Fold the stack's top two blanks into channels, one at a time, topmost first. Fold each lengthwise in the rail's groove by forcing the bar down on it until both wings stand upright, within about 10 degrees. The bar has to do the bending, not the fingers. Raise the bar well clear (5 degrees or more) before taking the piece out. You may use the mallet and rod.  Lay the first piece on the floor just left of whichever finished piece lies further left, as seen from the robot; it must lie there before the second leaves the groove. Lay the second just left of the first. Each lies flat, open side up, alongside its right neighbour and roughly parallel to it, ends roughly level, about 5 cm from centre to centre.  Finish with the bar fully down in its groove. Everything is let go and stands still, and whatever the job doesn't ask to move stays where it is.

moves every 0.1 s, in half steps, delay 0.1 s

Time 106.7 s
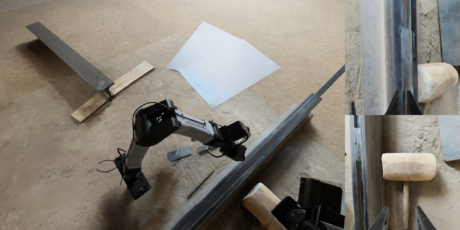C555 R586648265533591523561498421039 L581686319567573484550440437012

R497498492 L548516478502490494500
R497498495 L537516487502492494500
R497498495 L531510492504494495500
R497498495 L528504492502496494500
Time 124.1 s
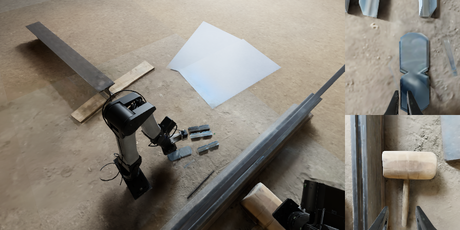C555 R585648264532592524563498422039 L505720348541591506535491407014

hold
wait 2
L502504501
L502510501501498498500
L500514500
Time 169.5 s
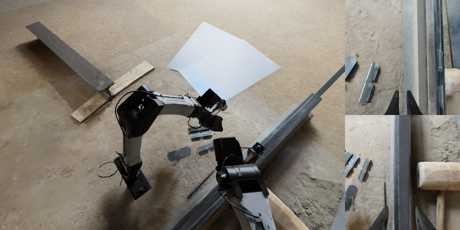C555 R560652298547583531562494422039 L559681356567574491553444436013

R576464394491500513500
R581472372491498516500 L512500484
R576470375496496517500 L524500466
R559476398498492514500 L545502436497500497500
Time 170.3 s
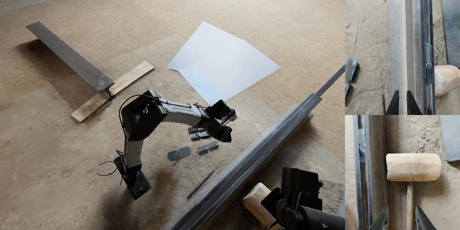C555 R583650269535591521560495420039 L570682336567573486550442436013

R511488462500492506500 L589508397495490490500
R502488473502494504500 L584506424498488490500
R498488477 L578500446500488487500
R496486483 L564498468503490487500
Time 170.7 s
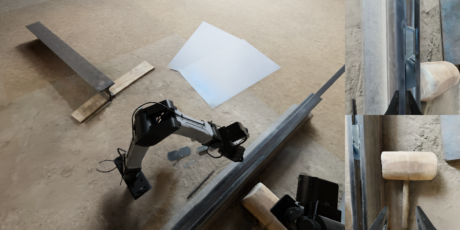C555 R586650266532592521562496422039 L580688318566573483551440438013

R495486485 L555500476503490490500
R495484485 L544498485503492490500
R496484486 L539494489503494490500
R496484486 L532488490503496490500
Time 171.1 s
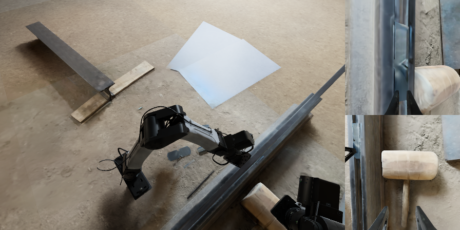C555 R585650265531593521563497422039 L584691316567573485553440440013

R498486487 L529484494503498490500
R499492492 L527482497503498490500
L524482497503498490500
R500504500 L521484497504500493500
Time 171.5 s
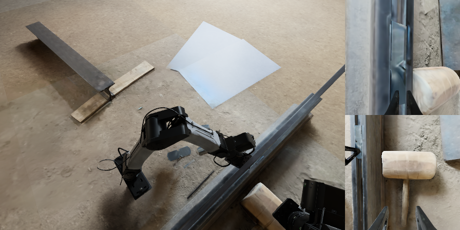C555 R585647264532592523563498422039 L585691315568572486553440440013

R500504500 L520484496504500493500
R499504502 L518486497504500493500
L518486497504500493500
L515488497502500494500
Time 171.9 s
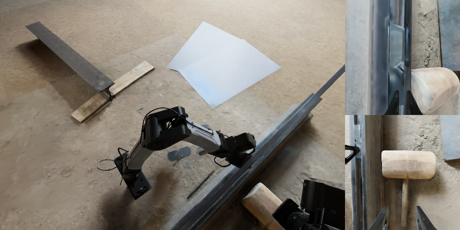C555 R585648264532592523563498422039 L586690315568572487552439440013

L511490499
L506494500
hold
hold
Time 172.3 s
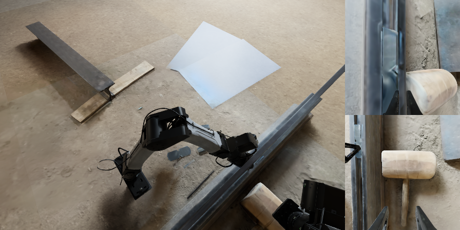C555 R585648264532592523563498422039 L588689315570570487551439439013

hold
L497504500
L497510500
L494514500
L493520499
L490524499
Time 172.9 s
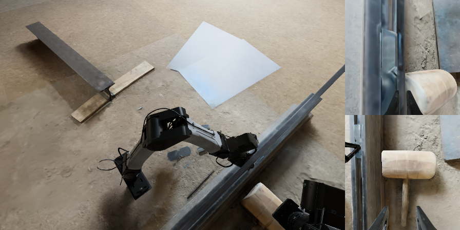C555 R585648264532592523563498422039 L589689315571569487550438439013

L486528498
L483530498
L483530498
L486528498
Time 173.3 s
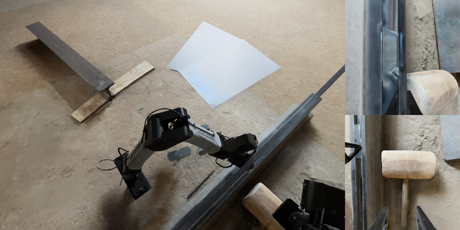C555 R585648264532592523563498422039 L588691315571569487550438439013

L487528500
L486530498
L486532498
L484534497
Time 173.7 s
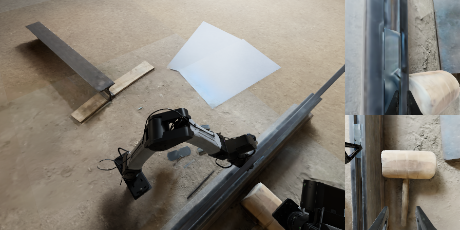C555 R585648264532592522563498422039 L589692315572569488550438439013

L484534497
L500500500500500500500
L500500500
hold
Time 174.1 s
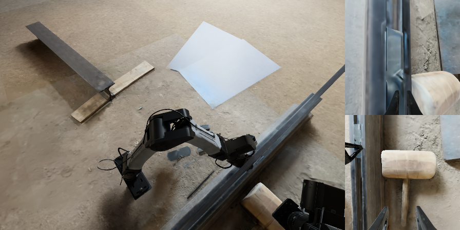C555 R585648264532592522563498422039 L589693315572569489550438439013

hold
L496506499500500500488
L493510499500500500488
L494514498500502500493
L494516495
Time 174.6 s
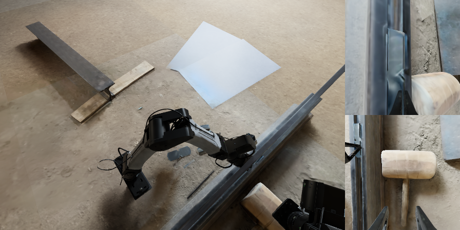C555 R585648264532592522563498422039 L589692316572569490550438439004

L494516495
L494516495
L494514495
L495514496
L494516495
L494516495
L494516495
L494516495
L497504497
L500492497
L500484497
L500476497
L500468497
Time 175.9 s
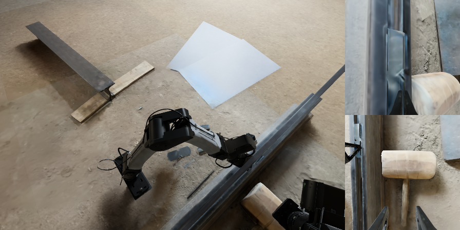C555 R585648264532592523563498422039 L589692316571569490551439439004

L500460497
L500460497
L500462497
L500462497
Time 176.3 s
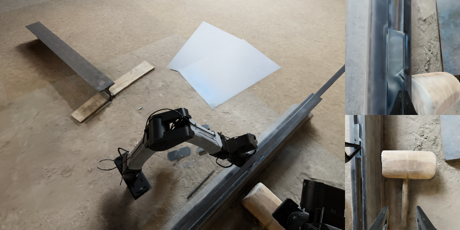C555 R585648264532592523563498422039 L589692316570571490552440439004

L500462497500502494497
L501464496500502494497
L500464497
L503466497500502494497
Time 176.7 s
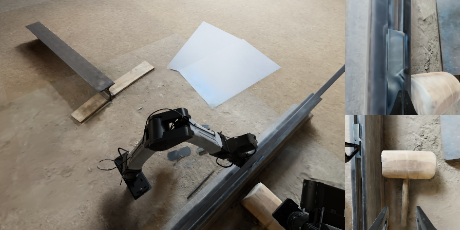C555 R585648264532592523563498422039 L589690316570570490552439439004

L503474497
L501490498
hold
L497508500
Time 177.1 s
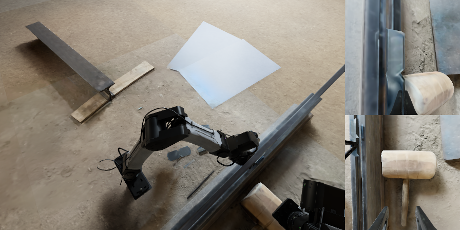C555 R585648264532592523563498422039 L589686316572568489550438439004

L497506500
L499506502
L499506502
L499506502
L499506502
L499506502
L499506502
L499506502
L499506502
L499506502
L498504499
L498504499
L498504499
L499504502
R500500500500500500470 L491504511
R501500498500500500470 L483502520500498503498
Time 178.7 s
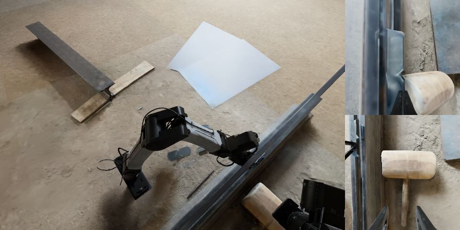C555 R585648264532592523563498422026 L589686316572569489549438439004

R500500500500500500484 L469500534499500504498
L460490550498500506498
L443476575500500506498
L424472595505498510498
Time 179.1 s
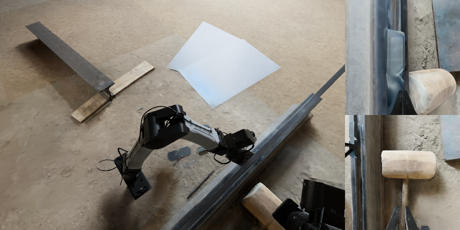C555 R585648264532592523563498422010 L585687321570570488550439439003

L408470608508500512498
L402468605511504512498
L399480606514514512498
L397498604515524513498
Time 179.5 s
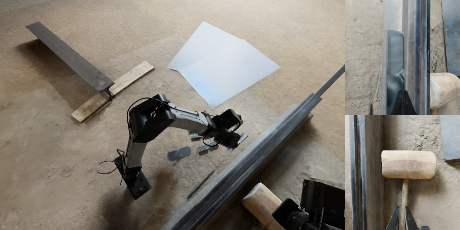C555 R585648264532592523563498422010 L571682342568573494555444438003

R488500514 L396522603518536516498
R478502526499500502500 L397536599521546515498
R456502552496500505500 L405542595522554514498
R439498571498500506500 L414548595522560514498
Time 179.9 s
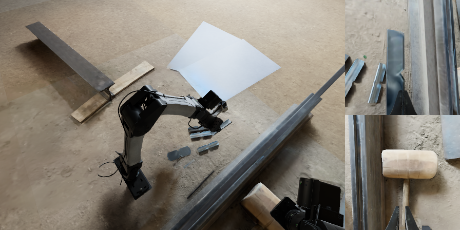C555 R583650267531593521563497422010 L555686362562579494550455426003

R421494585496502507500 L416554594521562515498
R416496586493504508500 L413556592520562514498
R413498583492506509500 L417564582516556512498
R414502579491508508500 L422574573514552512498
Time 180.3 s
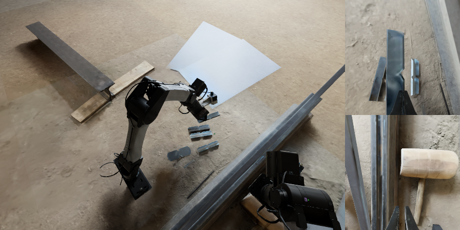C555 R569650285527594521565499424010 L542694382554584491534469411003

R423510563488508508500 L438584547506538508498
R430514551488508508500 L456590530500528506498
R455530519488508505500 L469580515496518502498
R472542499489506504500 L481568516496510499498
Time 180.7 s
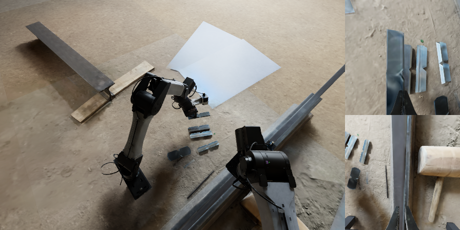C555 R558652298524595519564500423010 L533708390548587487522473406003

R486540485490504502500 L491548516498506496498
R492532491 L497532516497504495498
R493508499 L501520511497502495498
R493496499507500501500 L500514506495502496498
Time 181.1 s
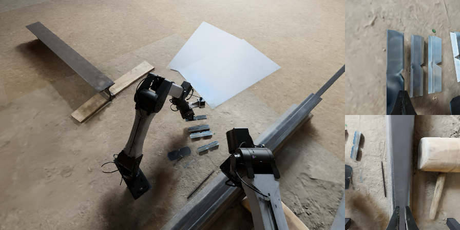C555 R557661296524596512562494422010 L531715392547587487520475405003

R493488499507500501500 L498510499494500498498
R493488499507500501500 L500508494493500496498
R493488499 L500508494491500498498
R493488499 L498508493491500498498
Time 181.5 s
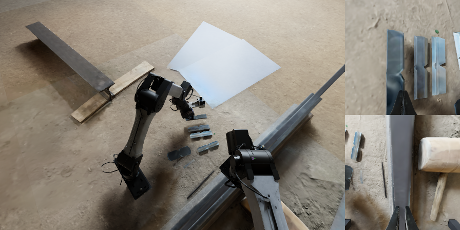C555 R557661296524596513562495422010 L532715393548587488519476405003

R493488499 L497508492490500499498
R493488499 L497506492491500498498
R493488499 L498502493493500499498
R494488498 L500500494
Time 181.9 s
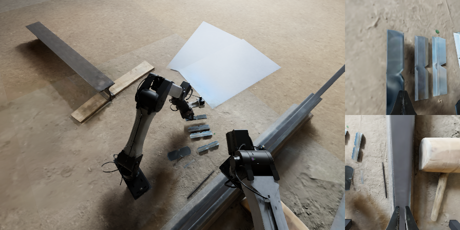C555 R557661296524596514562496422010 L531716393549586486519473405003

R495488496 L501500496
R498490496
R498492496
R500496497
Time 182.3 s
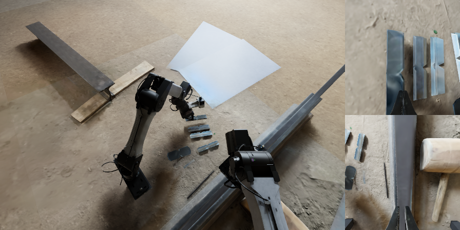C555 R556659296524596516562498422010 L532716393549586484519472406003

R500500497
hold
hold
hold
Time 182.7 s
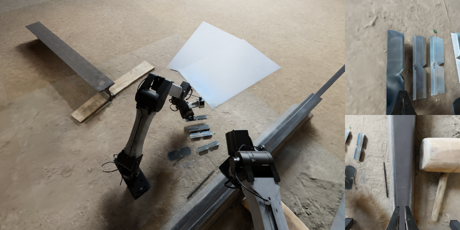C555 R556659296524596515562497422010 L531716393549586484519472406003

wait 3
L501506498
L501512498
L501516498
L501518498
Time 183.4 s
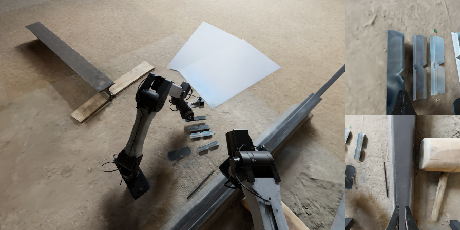C555 R556659296523596515562497422010 L531717392549586483519471406003

L501520498503498500499
L500518500
L498522496
L497524495
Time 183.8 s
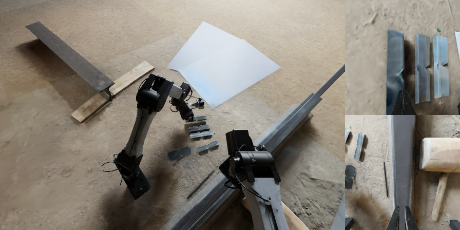C555 R556659296523596515562497422010 L532719393550586485519473406003

L495526493
L495526493
L495526493
L495524493
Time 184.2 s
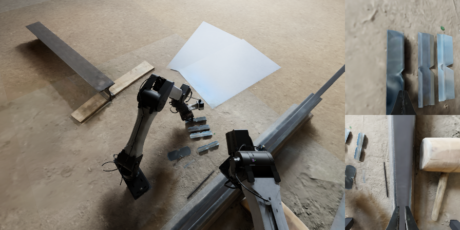C555 R556659296523596515562497422010 L532722393550586485519473406003

L495524493
L494528492
L492530491
L491532489
